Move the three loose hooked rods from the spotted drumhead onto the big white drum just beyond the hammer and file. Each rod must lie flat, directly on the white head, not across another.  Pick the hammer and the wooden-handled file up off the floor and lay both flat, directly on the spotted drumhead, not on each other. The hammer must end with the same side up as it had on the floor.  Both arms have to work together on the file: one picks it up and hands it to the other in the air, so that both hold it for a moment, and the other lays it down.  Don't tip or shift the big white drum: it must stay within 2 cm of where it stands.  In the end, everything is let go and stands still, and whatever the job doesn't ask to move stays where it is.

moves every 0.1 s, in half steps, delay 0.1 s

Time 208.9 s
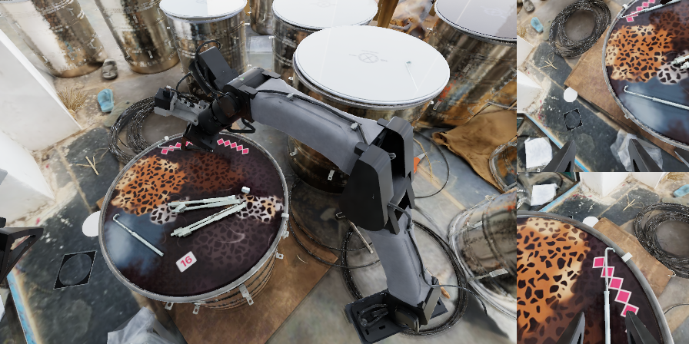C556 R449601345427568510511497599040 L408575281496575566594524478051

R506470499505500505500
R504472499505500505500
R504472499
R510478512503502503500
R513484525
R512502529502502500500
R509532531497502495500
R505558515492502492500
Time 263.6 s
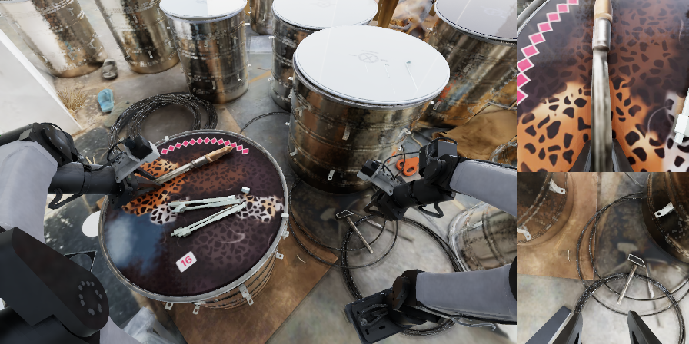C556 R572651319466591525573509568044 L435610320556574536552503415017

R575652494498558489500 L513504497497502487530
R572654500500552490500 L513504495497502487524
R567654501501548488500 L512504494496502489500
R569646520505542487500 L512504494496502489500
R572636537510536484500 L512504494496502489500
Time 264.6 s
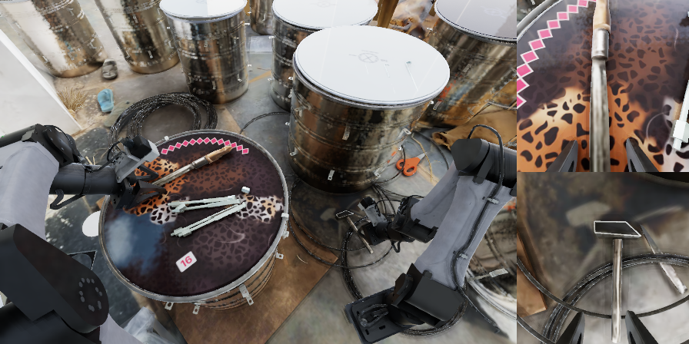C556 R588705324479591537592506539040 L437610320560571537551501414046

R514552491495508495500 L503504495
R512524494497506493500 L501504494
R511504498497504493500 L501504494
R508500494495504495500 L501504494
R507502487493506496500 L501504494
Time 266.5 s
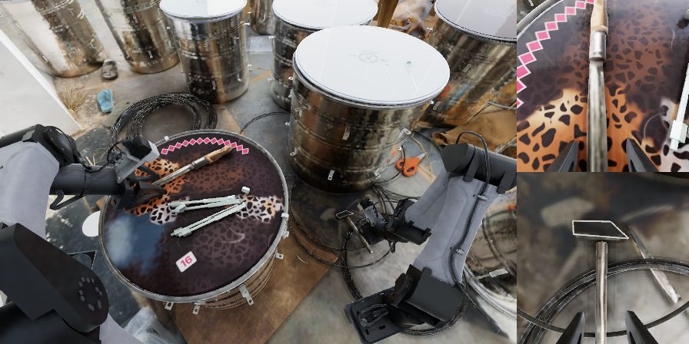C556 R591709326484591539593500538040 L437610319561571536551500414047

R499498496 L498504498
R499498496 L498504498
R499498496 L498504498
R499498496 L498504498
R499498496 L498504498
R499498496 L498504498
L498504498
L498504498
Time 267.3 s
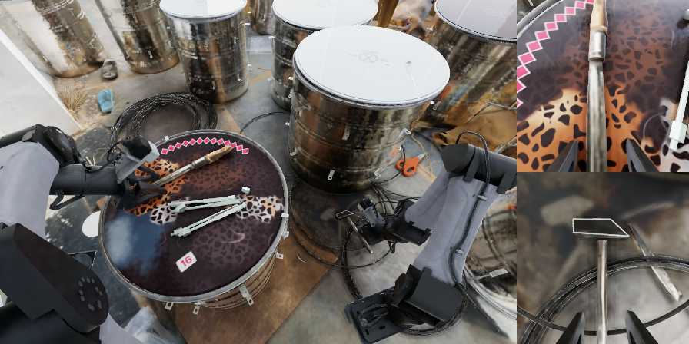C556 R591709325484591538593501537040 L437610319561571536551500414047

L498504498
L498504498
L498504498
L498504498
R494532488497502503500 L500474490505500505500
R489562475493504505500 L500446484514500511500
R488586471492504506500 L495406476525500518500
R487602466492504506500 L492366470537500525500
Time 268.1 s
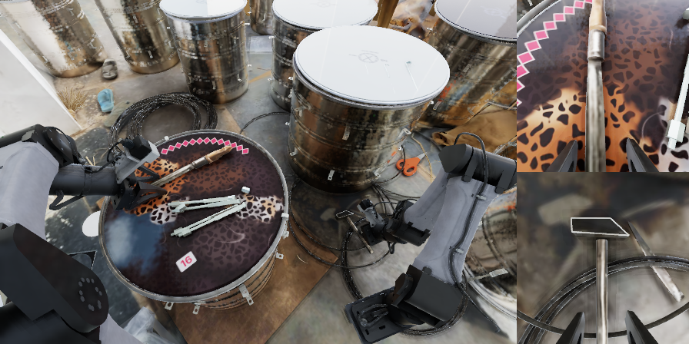C556 R590714323483591537593502536040 L437610317560572535551498414047

R493582478 L460356466544486534500
R496562489 L433360462546474543500
R495538495 L408382461540460542500
R495528495 L400406463533454536500
R492510488 L401422476529454533500
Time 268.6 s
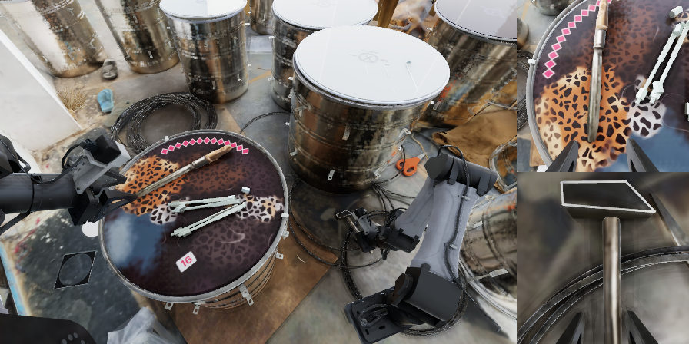C556 R590723323483592537593503535040 L426594305542576550564514425047

R493498486498500502500 L403426486529456533500
R494498488498500502461 L415424493529462533500
R496498491500500502461 L424420499531468536500
R503500507502498500485 L438418504531474534500
R505500513506496499486 L447420509529480533500
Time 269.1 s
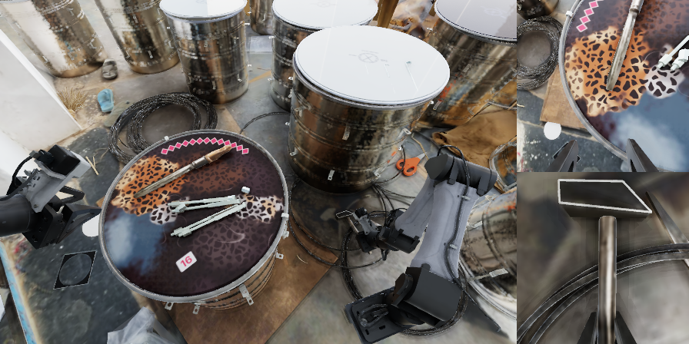C556 R590723322484592536594502534015 L413592298524579557579518442047

R505500513506496499486 L465436517528490523500
R505500513506496499486 L482452525526498514500
R503500513504496499490 L486452528526502514500
R503500513504496499490 L486450528525502516500
R502500509 L485450529527502516500
R502500509 L485450529527502516500
R502500509 L485450529527502516500
R502500509 L485450529527502516500
R502500509 L485450529527502516500
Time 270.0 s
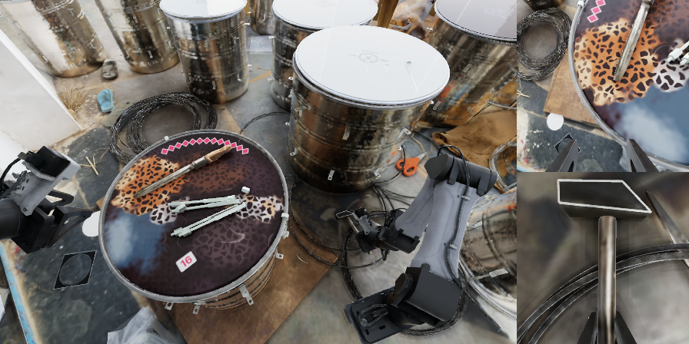C556 R590723322484592537594502534015 L411592297521579557582518445047

R502500509 L486452528525502516500
R500500508 L485456523523500515500
R499500506 L485460519519500517500
R497500503 L486462515517500516500
L487464513515500516500
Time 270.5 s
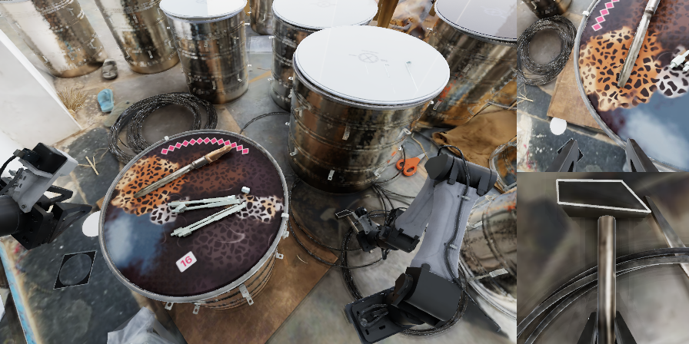C556 R591723323485592537593501536015 L411590299521577560581520446047

L489464512515500516500
L489464512515500516500
L487464511515500516500
L487464511515500516500
L487464511515500516500
L487464511515500516500
L487464511515500516500
L490468510513500513500
L490476508510500510500
R496498499 L492488506505500505500
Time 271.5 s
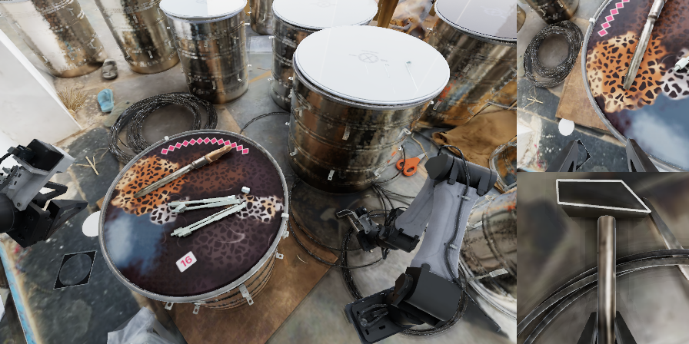C556 R591723324485592538593500536015 L410587300518574565580527447047

R495498497 L492494506
R495500497 L493494505
R495500497 L493494505
R495500497 L493494505
R495500497 L493496505
R495498497 L493494505
R495500497 L493496505
R496498499 L495496505
L495496505
R496498499 L495498505
R496500499 L495496505
R496500499 L495498505
L495498505
R496500499 L495496505
R496500499 L495496505
L495498505
L495498505
R500470508507500504490 L495498505
R504442517515500507490 L495498503
R507394514517500506490 L495498503
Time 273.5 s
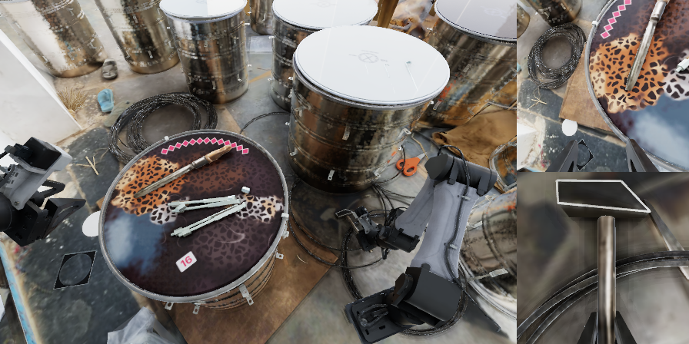C556 R590722323483591538593502537015 L410586300517574565580528447047

R513356515520500504490 L495498503
R508328512520494500490 L495498503
R497322505520486500490 L495498503
R465328492514472503490 L495498503
R436336482507460506490 L495498503
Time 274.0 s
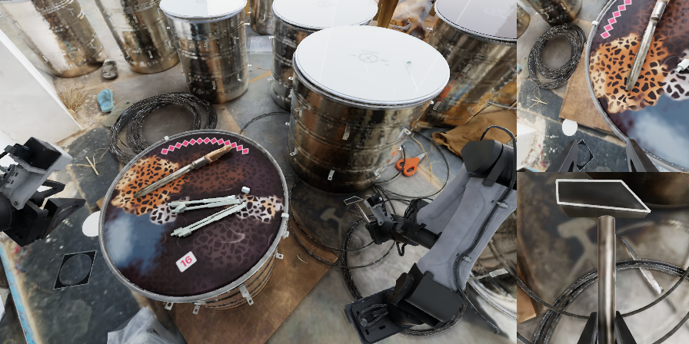C556 R590693324482586548593499538015 L410586300517574565580528447047

R426338481503454505490 L495500503
R427334488503452505490 L495502503
R420338474498452508490 L498504502
R417342459492452510490 L498504502
R414344454489452512490 L498504502
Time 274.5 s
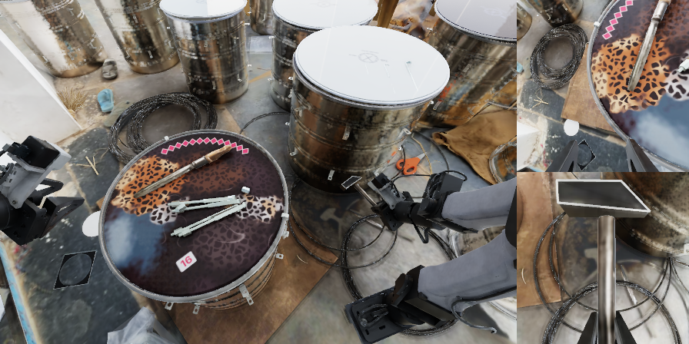C556 R581658326472582550580491559015 L410585301516574566580530447047

R414338452489452512490 L498504502
R414334452491452512490 L498504502
R417330451491452512490 L498504502
R415328448491452512490 L498504502
R416328446493452511490 L498504502
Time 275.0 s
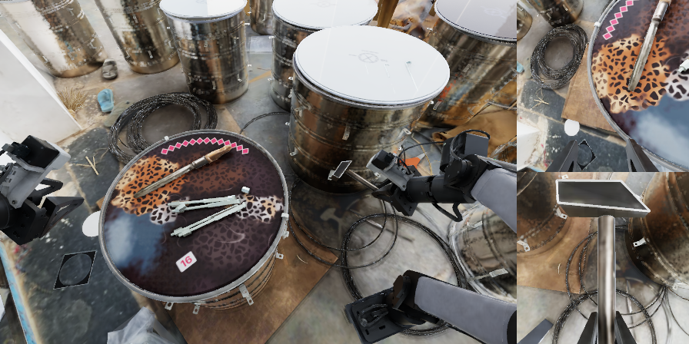C556 R568627322458582540560492579015 L410585301516574566579530447047

R404336442491454512490 L500506500
R397342438489454514490 L500508500
R379354428491454514490 L500508500
R368366421492456517490 L500508500
R357394423497462514490 L500508500
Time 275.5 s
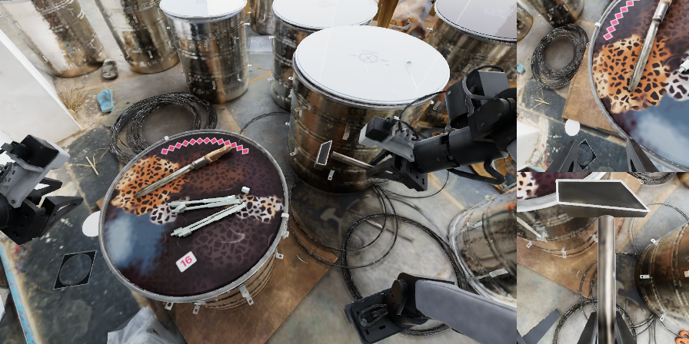C556 R550596317446580526532491594015 L409585301516573566579530447047

R355410433504468511490 L500508500
R350444438502476509490 L500508500
R351470450503484507490 L500508500
R345488469506492508490 L500508500
R339498486510496508490 L500506500
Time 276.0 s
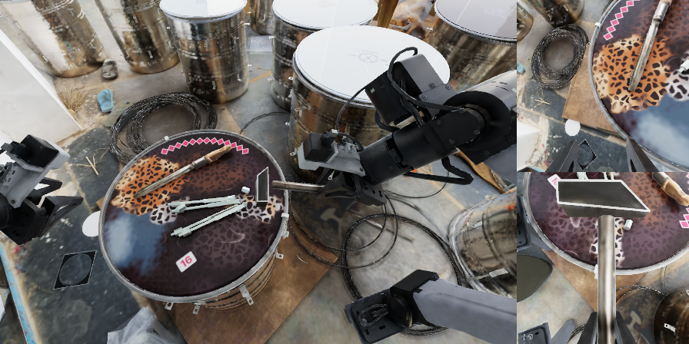C556 R518588299439579502500498600015 L409585301516573566579530447047

R328492498513498513490 L500506500
R320480507520498519490 L500506500
R318474508524498522490 L500506500
R315464510525498526490 L500508500
R337480525522500521490 L500506500
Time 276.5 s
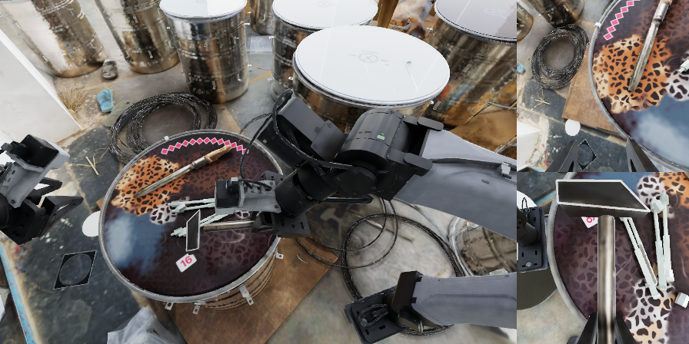C556 R488596287443581489484502599015 L409585301516573566579530447047

R363500537519504517490 L500506500
R406510546516508512490 L500506500
R432508548515510507490 L500506500
R455496545515508507490 L500506500
R465492539515506507490 L500506500
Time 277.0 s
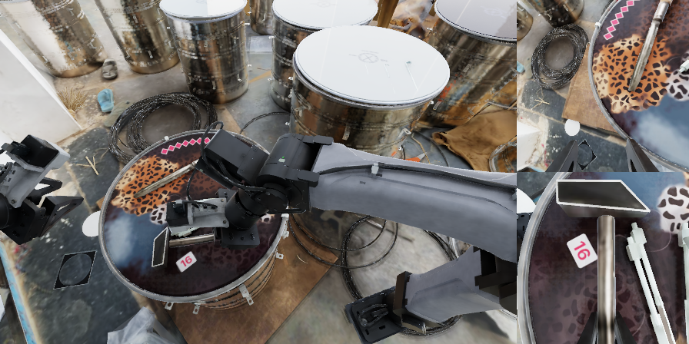C556 R473609286450585485482506598015 L409585301516574566580530447047

R467488536514504509490 L500504500
R472492535515504507490
R472496535515504505490
R472506535514504503490
R472506535512504503490
R474508535512504503490
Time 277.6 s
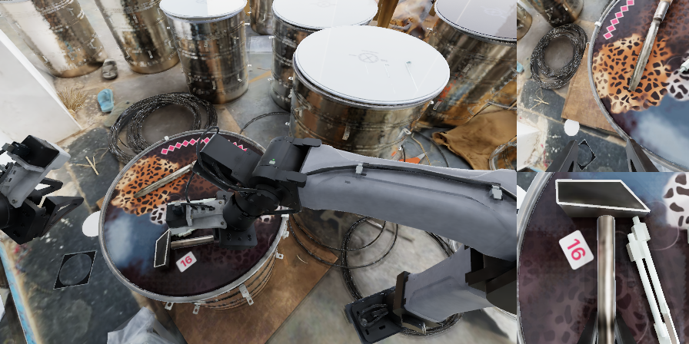C556 R472610286451586485482507598015 L409586301516574566580530447047

R472494535513504505536
R467482536515504507536
R486462536517506514527
R511448533519508517500
R534424520518506520500
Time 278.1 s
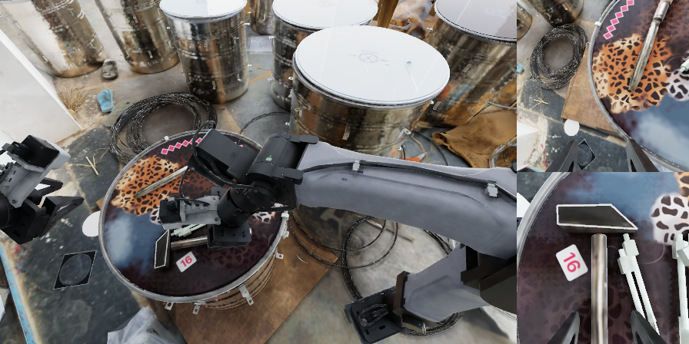C556 R469607288446583486482504598050 L409586301516574566580529447047

R549400509519504527500
R548400507519502525500
R546418506518502520500
R537452510516502512500
R534472514513504505500
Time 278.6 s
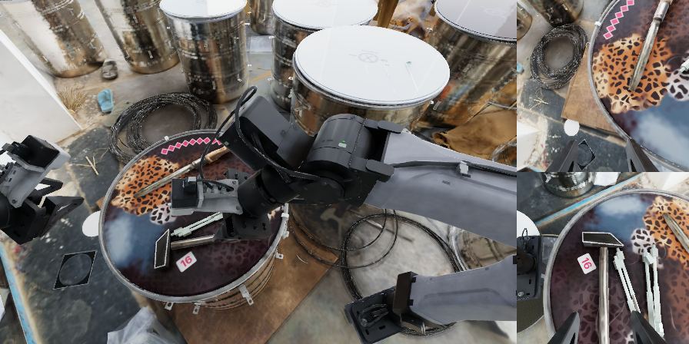C556 R475589286432572491482495598050 L409586301516574566580529447047

R521502517513506495500
R514522522513508489500
R512526521511508486500
R511526523511508486500
R513526525511508486500
R513526525511508486500
R513526525511508486500
R513526525511510486500
R513526525511510486500
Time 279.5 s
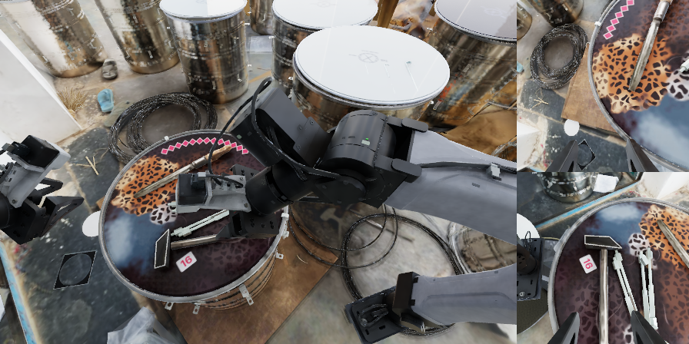C556 R477586286430571492481493598050 L409586301516574566580529447047

R511524523509508488500
R512524521509508488500
R510524521509508488500
R510524519509508488500
R510524521508508490500
R510522519507508489500
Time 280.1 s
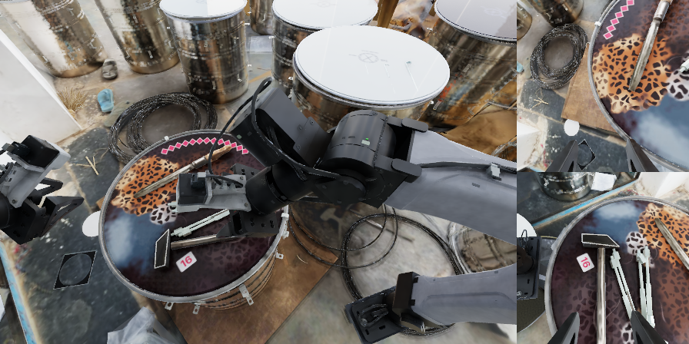C556 R477586287430571493482492598050 L409586301516574566580529447047

R510522519507508489500
R510520519508508490500
R510522519508506490500
R510522519508508490500
R510520519508508490500
R510522519507508489500
R510520519507508489500
R510520519507508489500
R510520519507508489500
R510520519508508490500
R510520519507508489500
R509520516506506491500
R509518514506506491500
R507518514506504491500
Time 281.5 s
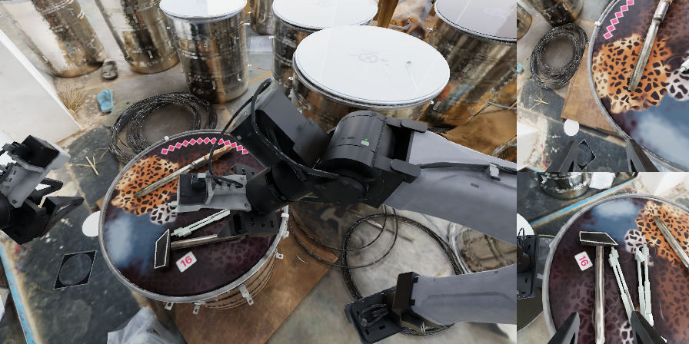C556 R477587288431572495483491598050 L409586301516574566580529447047

R507518514506504491500
R507518514504506491500
R508518512504506491500
R508518512504506491500
R507518514504506491500
R507518514504506491500
R507518514504506491500
R507518514504506491500
R507518514504506491500
R508514510504504493500
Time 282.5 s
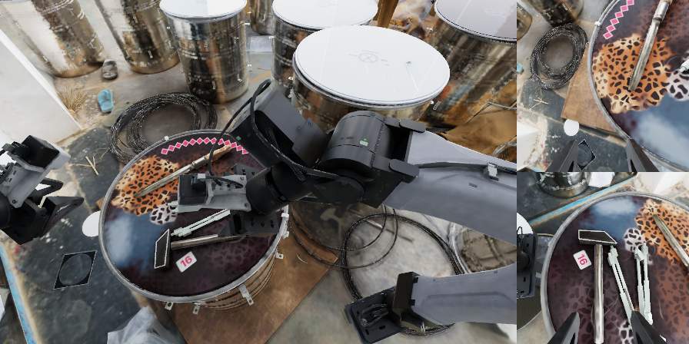C556 R478588288432573496484490598050 L409586301516574566580529447047

R505508507503502495500
R503504503
hold
hold
hold
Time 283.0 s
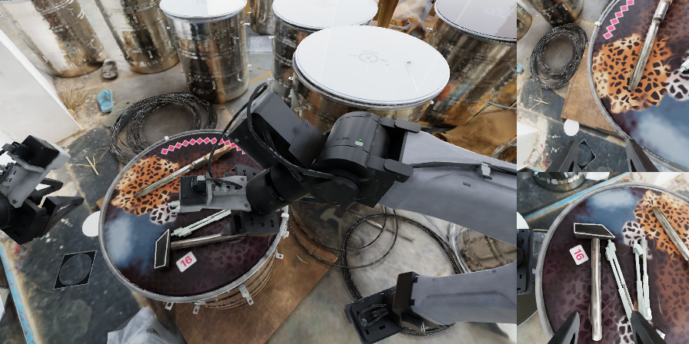C556 R478589289434575497485490598050 L409586301516574566580529447047

hold
hold
hold
hold
hold
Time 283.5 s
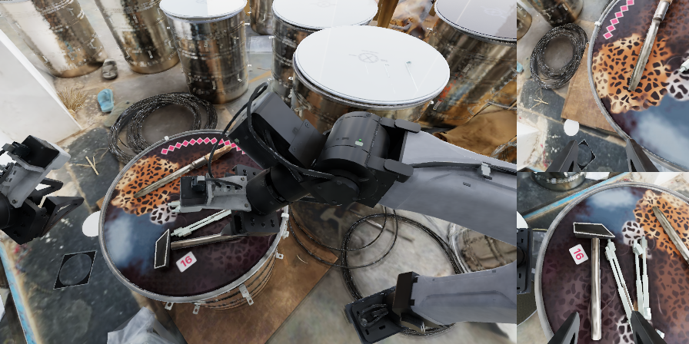C556 R478589289434575498484489598050 L409586301516574566580529447047

done
